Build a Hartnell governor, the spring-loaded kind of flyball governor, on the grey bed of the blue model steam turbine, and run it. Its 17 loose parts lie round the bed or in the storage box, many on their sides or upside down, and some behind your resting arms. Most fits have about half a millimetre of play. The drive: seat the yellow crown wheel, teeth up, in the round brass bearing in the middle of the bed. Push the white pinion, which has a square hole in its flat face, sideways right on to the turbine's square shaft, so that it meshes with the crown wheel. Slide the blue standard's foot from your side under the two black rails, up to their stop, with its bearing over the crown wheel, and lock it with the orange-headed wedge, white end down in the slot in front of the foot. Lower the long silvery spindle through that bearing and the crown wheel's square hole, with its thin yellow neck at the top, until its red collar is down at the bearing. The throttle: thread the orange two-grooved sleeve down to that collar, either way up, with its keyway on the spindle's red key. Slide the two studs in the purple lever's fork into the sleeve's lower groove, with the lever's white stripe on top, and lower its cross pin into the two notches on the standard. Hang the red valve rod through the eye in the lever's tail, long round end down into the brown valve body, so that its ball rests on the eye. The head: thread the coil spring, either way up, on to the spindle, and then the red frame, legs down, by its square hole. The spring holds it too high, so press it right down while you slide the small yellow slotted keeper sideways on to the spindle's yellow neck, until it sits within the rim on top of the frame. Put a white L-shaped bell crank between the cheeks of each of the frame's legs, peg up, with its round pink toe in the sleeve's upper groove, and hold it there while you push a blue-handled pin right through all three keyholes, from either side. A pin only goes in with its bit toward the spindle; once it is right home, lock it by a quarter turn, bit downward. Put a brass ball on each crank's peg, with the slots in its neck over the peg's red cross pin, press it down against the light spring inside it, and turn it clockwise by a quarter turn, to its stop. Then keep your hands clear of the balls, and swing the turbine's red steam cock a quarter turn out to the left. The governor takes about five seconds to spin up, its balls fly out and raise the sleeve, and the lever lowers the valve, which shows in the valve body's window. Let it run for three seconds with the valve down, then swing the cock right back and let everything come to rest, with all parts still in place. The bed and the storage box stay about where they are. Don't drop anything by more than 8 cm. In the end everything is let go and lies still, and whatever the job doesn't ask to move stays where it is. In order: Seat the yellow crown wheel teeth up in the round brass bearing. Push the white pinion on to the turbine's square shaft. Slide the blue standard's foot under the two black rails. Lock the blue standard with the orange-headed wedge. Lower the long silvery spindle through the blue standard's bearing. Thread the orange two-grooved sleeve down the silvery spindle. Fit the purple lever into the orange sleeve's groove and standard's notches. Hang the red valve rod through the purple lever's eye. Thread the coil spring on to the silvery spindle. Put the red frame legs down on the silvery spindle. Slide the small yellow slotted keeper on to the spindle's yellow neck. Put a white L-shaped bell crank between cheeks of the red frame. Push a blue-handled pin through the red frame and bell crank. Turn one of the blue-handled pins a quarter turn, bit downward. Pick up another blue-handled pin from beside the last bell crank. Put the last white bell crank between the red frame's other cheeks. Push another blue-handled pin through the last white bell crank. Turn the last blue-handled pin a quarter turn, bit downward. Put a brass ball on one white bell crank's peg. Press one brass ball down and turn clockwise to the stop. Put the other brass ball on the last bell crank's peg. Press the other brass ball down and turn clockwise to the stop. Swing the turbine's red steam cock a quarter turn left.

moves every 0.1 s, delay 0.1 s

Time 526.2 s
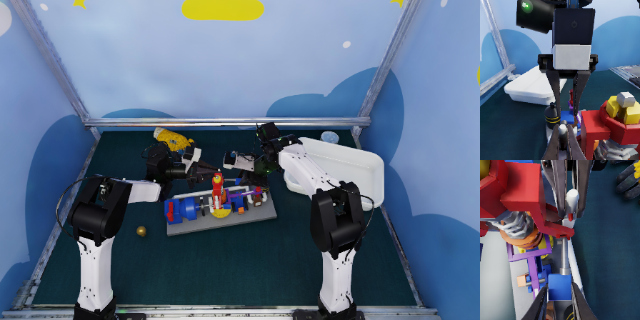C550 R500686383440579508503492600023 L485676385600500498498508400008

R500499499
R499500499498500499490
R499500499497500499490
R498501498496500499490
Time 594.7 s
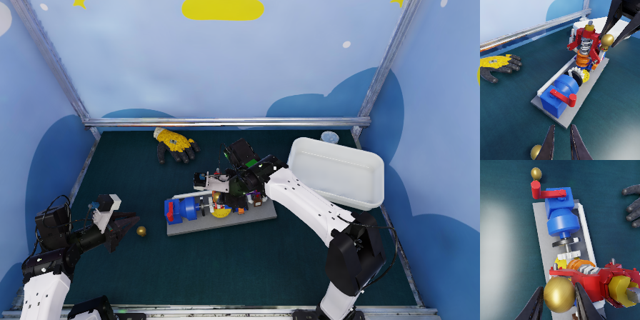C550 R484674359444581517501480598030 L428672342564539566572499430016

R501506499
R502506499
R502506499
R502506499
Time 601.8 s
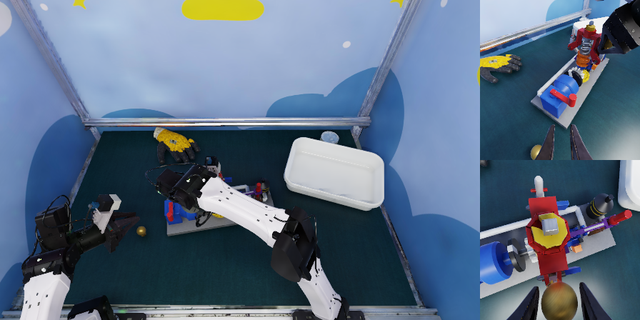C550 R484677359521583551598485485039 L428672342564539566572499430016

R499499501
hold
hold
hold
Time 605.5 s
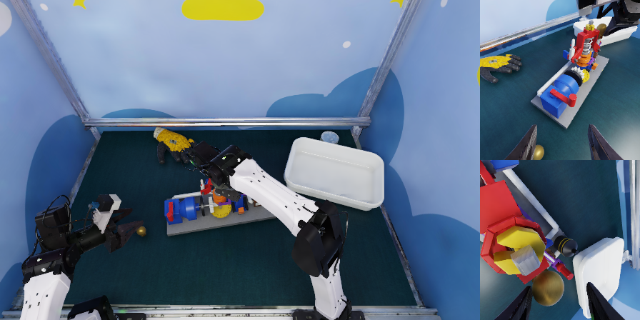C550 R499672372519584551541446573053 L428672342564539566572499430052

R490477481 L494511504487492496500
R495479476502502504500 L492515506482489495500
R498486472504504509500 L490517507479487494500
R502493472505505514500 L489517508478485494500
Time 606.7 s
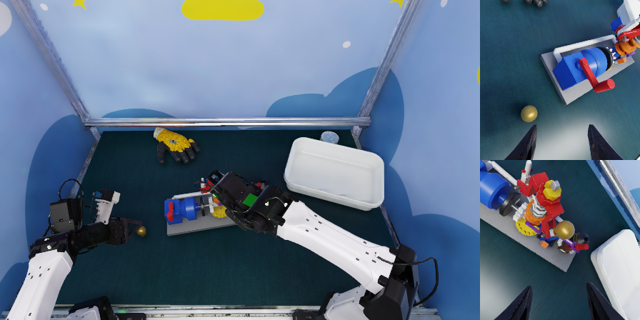C550 R504663350490575565567457561053 L421689345549566557587459472052

R489497490510500532500 L486518501480480498500
R490499490510500532500 L486520501480480499500
R491499489510499532500 L485520501480479499500
R491498490509499531500 L486521500482480500500
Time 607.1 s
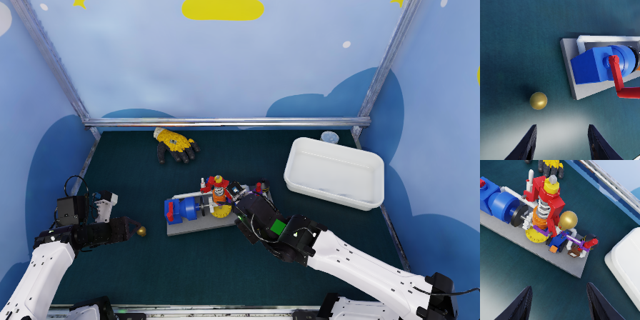C550 R508668345473565571577470556053 L418696345542576550588453497052

R490496492509498529500 L487520500484482501500
R488494494508498525500 L489518500487485501500
R487491498506498519500 L492512501491489501500
R487490498505497517500 L494508502495492501500
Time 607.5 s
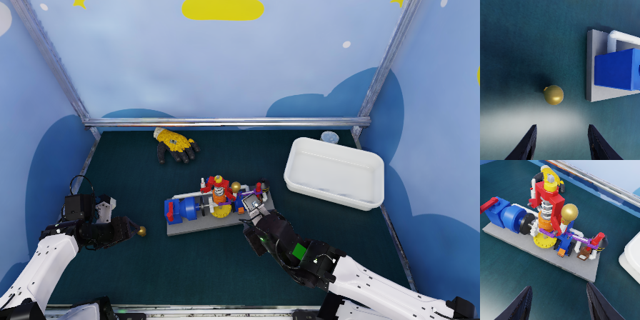C550 R510671341461553575582484554053 L415702344535583543587454518052

R489491498504497515500 L496505503498495502500
R492495496504497514500 L497505504499497501500
R492495496504498513500 L498507503
R492496497504498513500 L498508502
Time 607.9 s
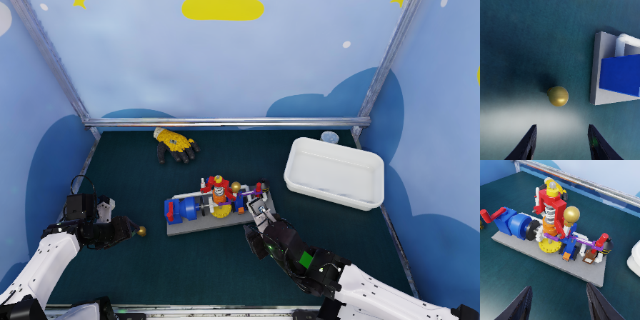C550 R510672339455547576583491555053 L415703344533584542586455522052

R493496497504498513500 L499509501
R493494498503498511500 L499509500
R491491499503497509500 L499508500
R490489500502497508500 L499506500
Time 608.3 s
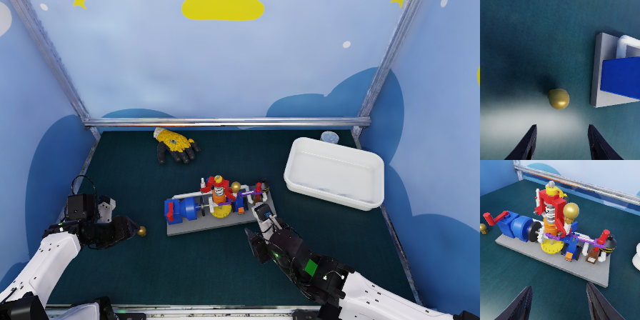C550 R511674338452542577584496554053 L415704345533584543586454523052

R490491500502498506500 L499506500
R492492500502498505500 L499506499
R492493501502498504500 L498506499
R494495501501498503500 L499505499
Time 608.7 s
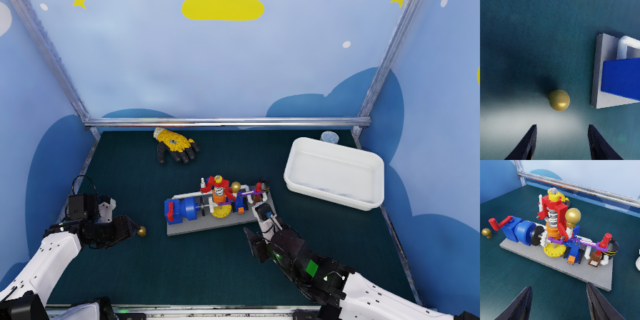C550 R510672338450539577584498555053 L415704345533584543586455523052

R495497500 L499503499
R497499500
hold
hold
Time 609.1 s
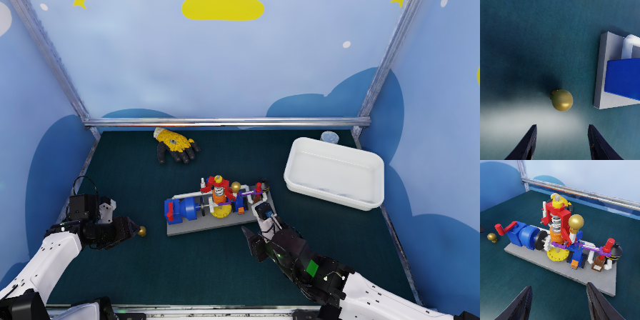C550 R509671338448537577583500556053 L414705345532585542586455524052

hold
hold
L502502501500496501500
L503503502501491502500
L504504503502487502500
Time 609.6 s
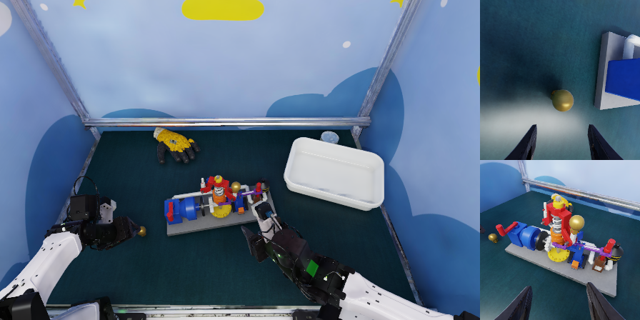C550 R509671338447537577582500557053 L415706345531585542586456525052

L502501506503484502500
L500499509504483502500
L499499510504482502500
L498502510504486502500
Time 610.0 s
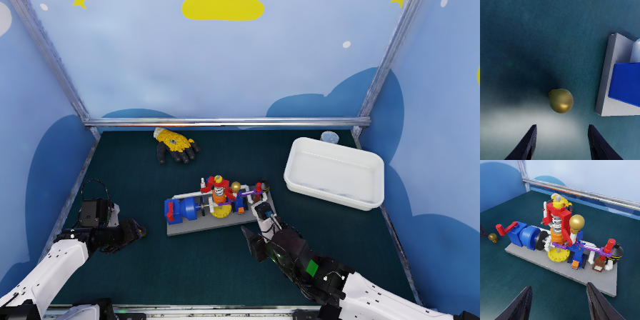C550 R509671338447537577582500557053 L418708345525586545584458535052

L497504511503490501500
L497506513503493501500
L498508513502496501500
L499506510502498501500
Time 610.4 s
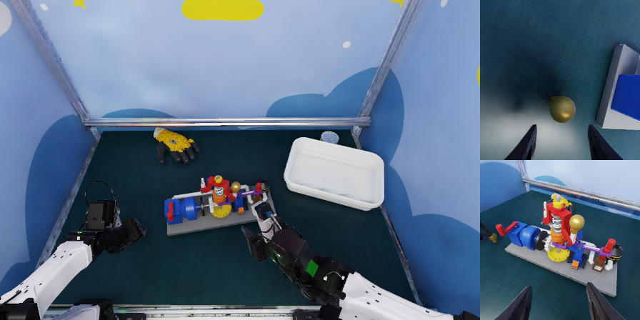C550 R509671338447537577582500557053 L418711346520586547581458542052

L499504510503498501500
L500503509503499501500
L500503508
L500504508
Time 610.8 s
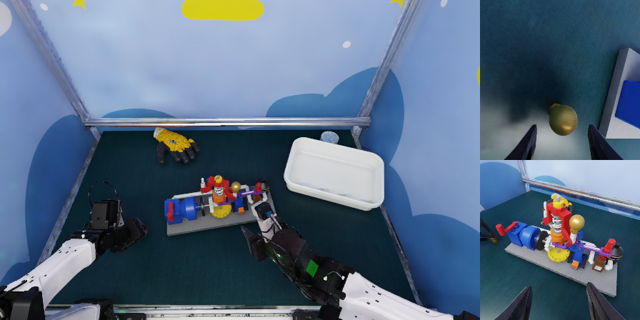C550 R509671338447537577582500557053 L418713348519586548580458542052

L500504508
L501505507
L501504506
L500501505
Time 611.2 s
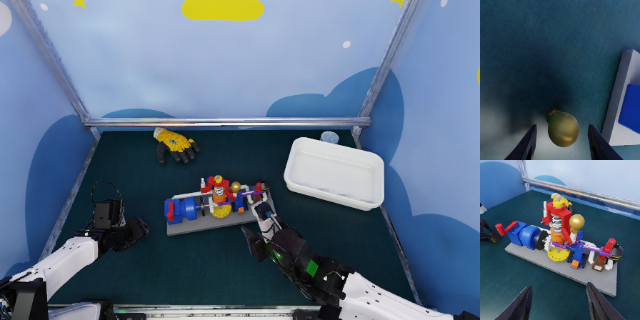C550 R509671338447537577582500557053 L418715350519586548580458542052

L499499504
L499499503
L499499503
L499499502
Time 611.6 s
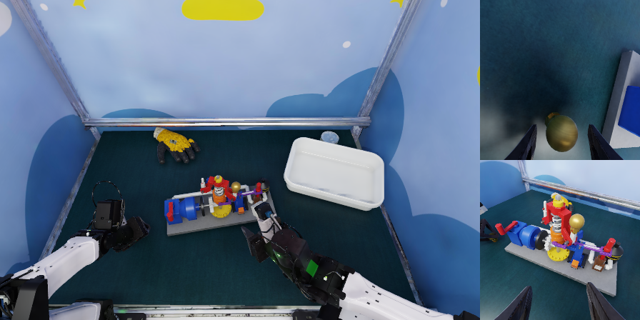C550 R509671338447537577582500557053 L418716350519585549580458542052

hold
hold
hold
L500500501500500500460
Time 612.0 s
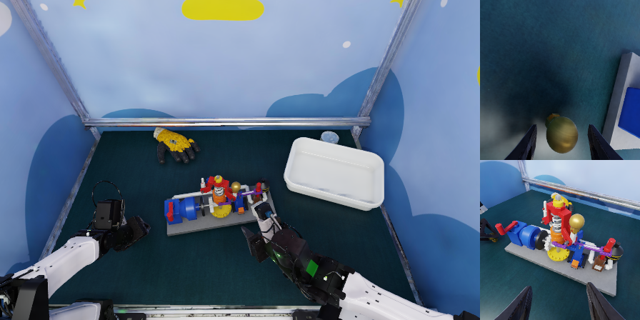C550 R509671338447537577582500557053 L418715351518585549581458542052

L500500501500500500460
L500500501500500499466
L500499500500500499471
L500499500500500500471
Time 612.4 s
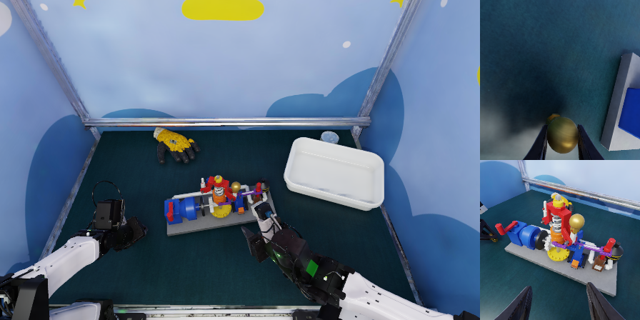C550 R509671338447537577582500557053 L418716351518585549581458542030

L500499500500500500471
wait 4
L502480506
L504460512499499500490
L509443521499498500490
L513435526500497501490
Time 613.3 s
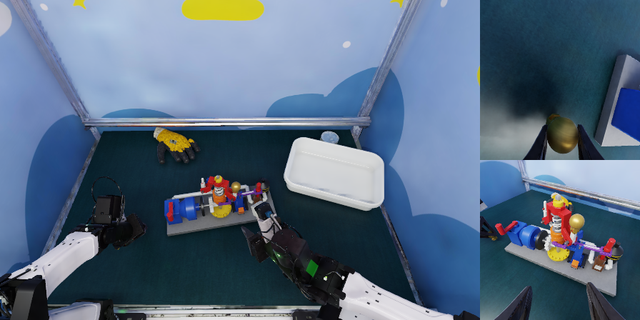C550 R509671338447537577582500557053 L419710353518586548580459543030

L517440522498495501490
L518450517494493502490
L521457516492492503490
L523457517493491503490
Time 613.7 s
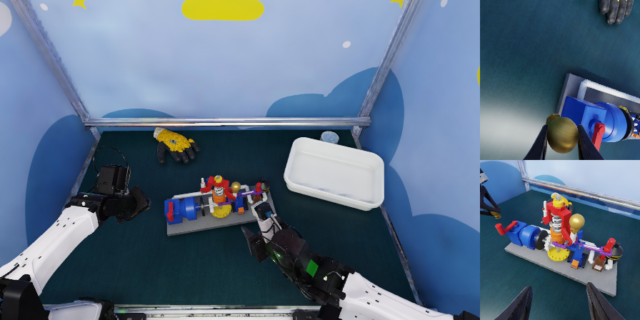C550 R509671338447537577582500557053 L426689363517585550580458544030

L527458518495490504490
L529458518496489504490
L532462517497489505490
L534465516498488505490
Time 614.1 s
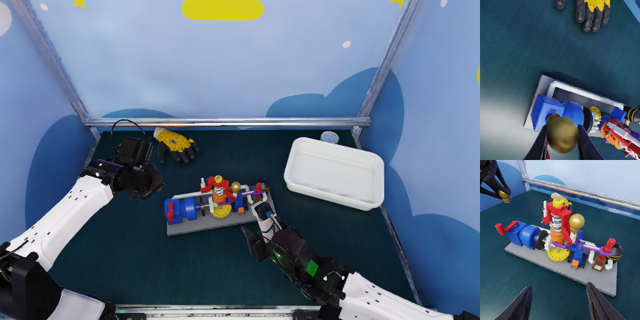C550 R509671338447537577582500557053 L438675372513587547578462549030

L532471511499488505490
L529476507500488505490
L523481504500489505490
L519484502501490505490
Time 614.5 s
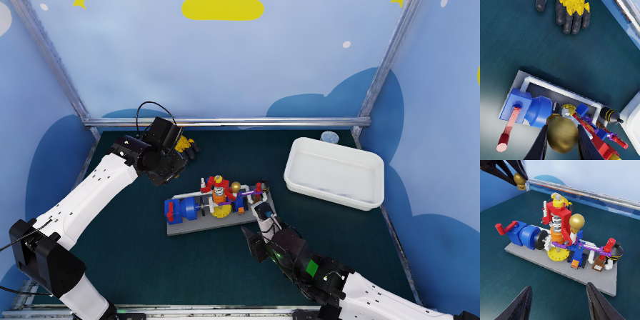C550 R509671338447537577582500557053 L452665377508587548576463554030

L518487501502491504490
L518488500502491504490
L520488501503492504490
L520493501504493504490
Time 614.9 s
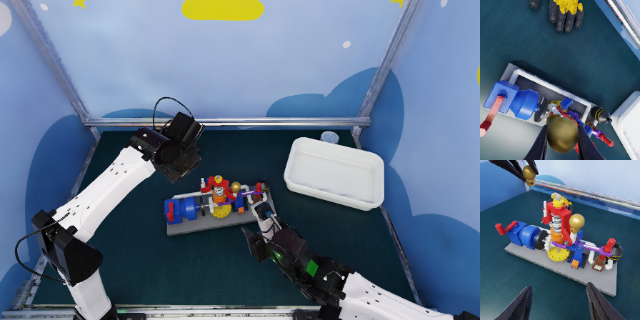C550 R509671338447537577582500557053 L461661377504587549573464558030

L518500498504493504490
L515504497504493504490
L514502499504493503490
L511500502505494502490
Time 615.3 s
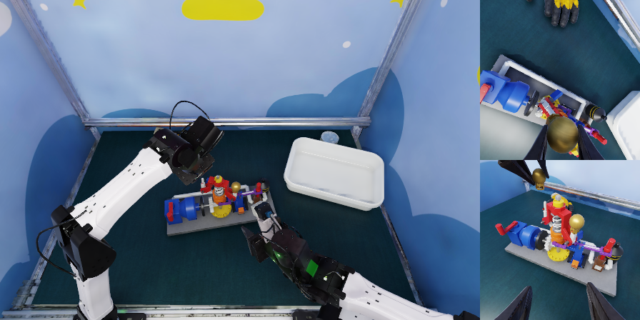C550 R509671338447537577582500557053 L469662376501586550572465560030

L504501504505495502490
L499503504504496502490
L496505505504497502490
L496507504503497502490
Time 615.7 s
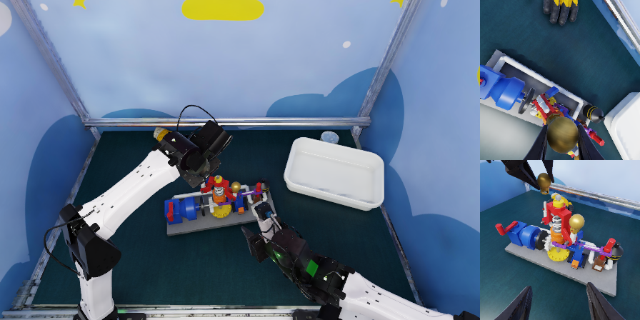C550 R509671338447537577582500557053 L472664376499586551570464561030

L497505503503498502490
L497500503504498501490
L497499503505499501490
L497497503504499501490
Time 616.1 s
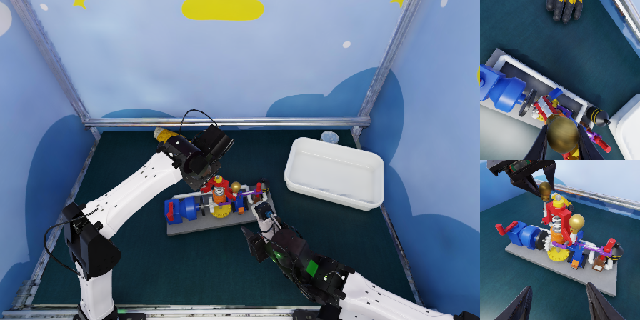C550 R509671338447537577582500557053 L472668376498586550570466562030

L497493502505499500490
L497490502505499500490
L496490501504499500490
L496490500504499501490
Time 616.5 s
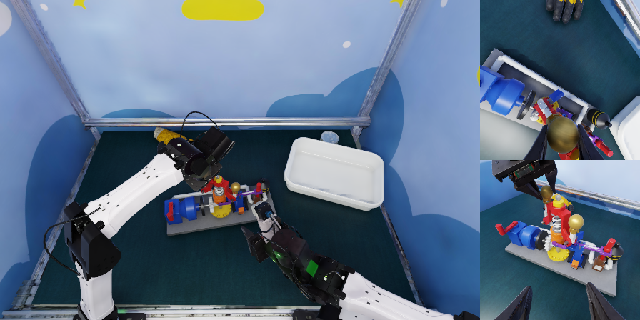C550 R509671338447537577582500557053 L472669377497586551570465562030

L496490499503499501490
L496491499503499501490
L496492499
L497494499
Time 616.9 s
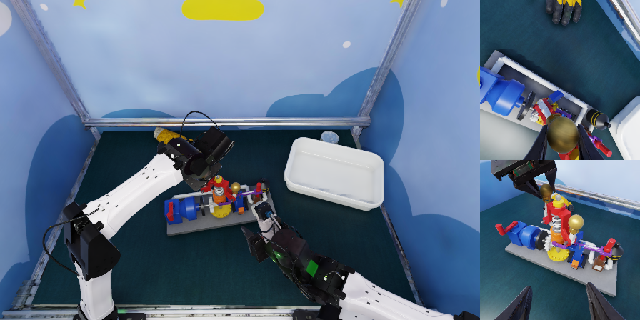C550 R509671338447537577582500557053 L472668377497585553570464562030

L498497499
hold
L500503500
L500503500
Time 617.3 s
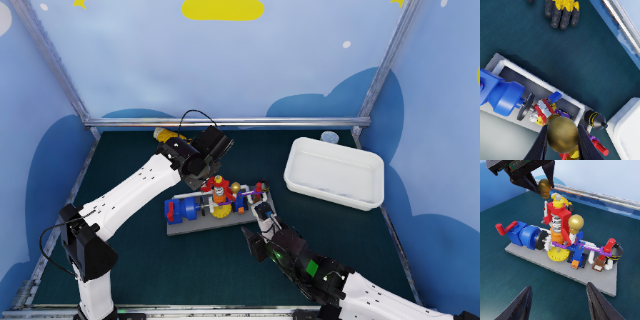C550 R509671338447537577582500557053 L471666377496584554570463562030

L500503500
L500502500
L500502500
L500502500
L501502501
L501502501
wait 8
L501502501501504500490
L501504501502508500490
L501505500502508500490
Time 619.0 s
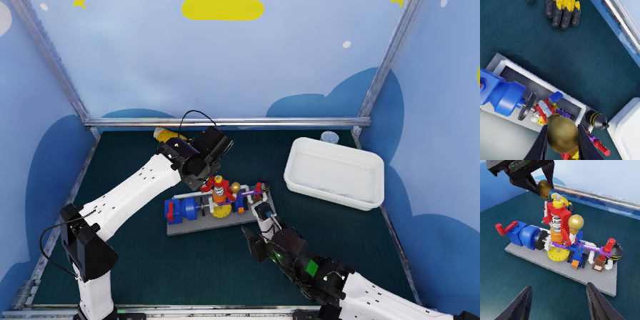C550 R509671338447537577582500557053 L471668377496584554571465561030

L502498499502507498490
L502488500504505496490
L502488499503503496490
L500490499503502496490
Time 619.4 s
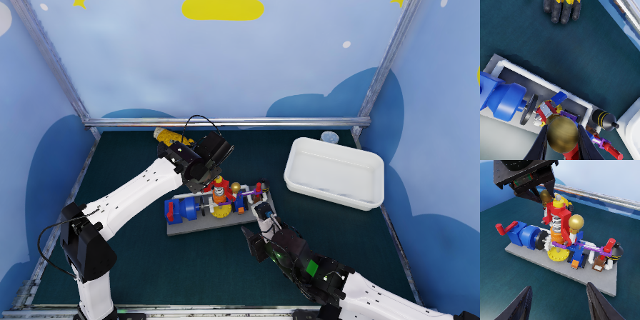C550 R509671338447537577582500557053 L472672377497585553574467558030

L500492499503502496490
L500493499502502496490
L500493499502502496490
L500491499502502496490
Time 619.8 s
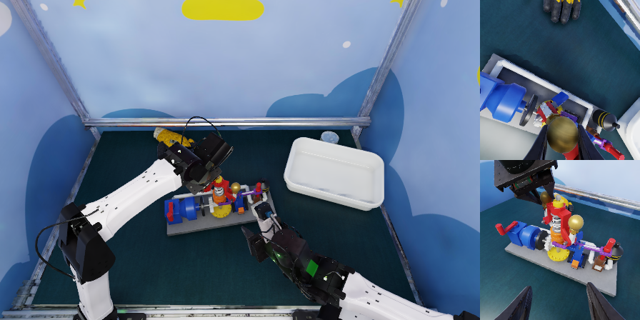C550 R509671338447537577582500557053 L471673377497585553574466558030

L500492499502502496490
L500492499502502496490
L499493499502502495490
L499493499502502495490
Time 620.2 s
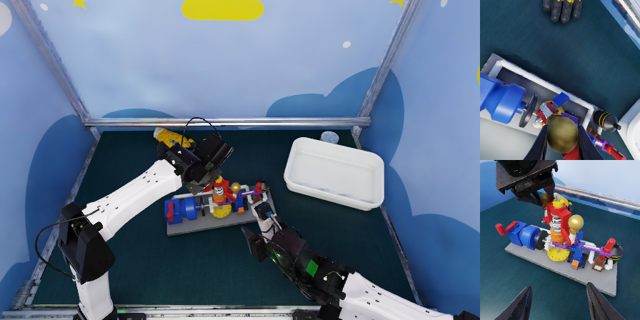C550 R509671338447537577582500557053 L471674377497585553574466558030

L499494498502502495490
L500494498501502496490
L499495498501502496490
L500494498501502497490
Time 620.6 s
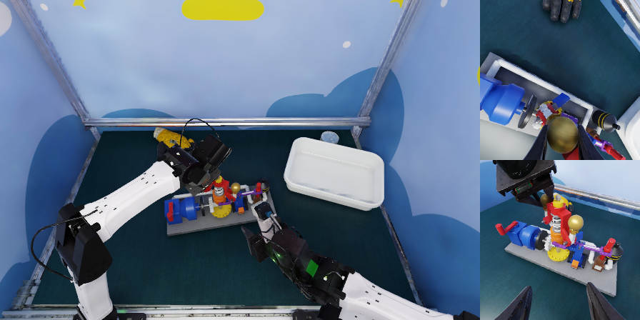C550 R509671338447537577582500557054 L471674377499584554573464558030

L500494498501502497490
L500494498501502497490
L499494497501502497490
L499494497500502497490
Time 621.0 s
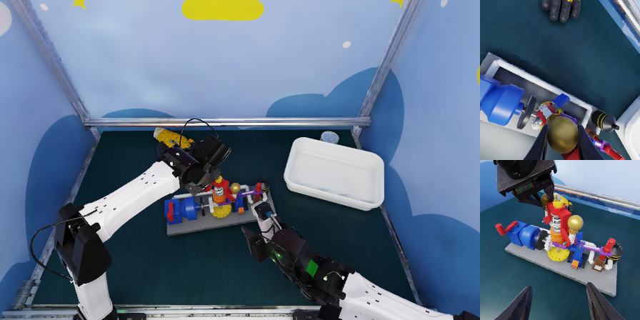C550 R509671338447537577582500557054 L471674377499584554573463558030

L499494497500502498490
L500494498
L499495498
L499495499
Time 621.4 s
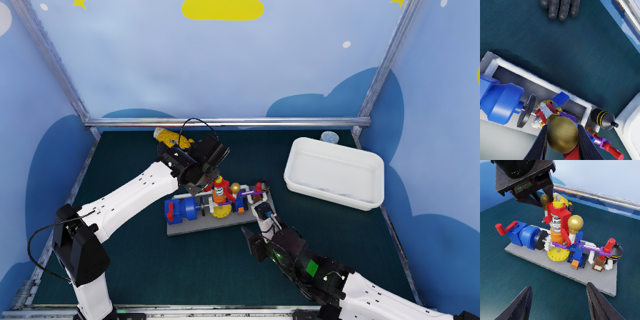C550 R509671338447537577583500557054 L471674377501584554573463557030

L499496500
L500498501
hold
hold
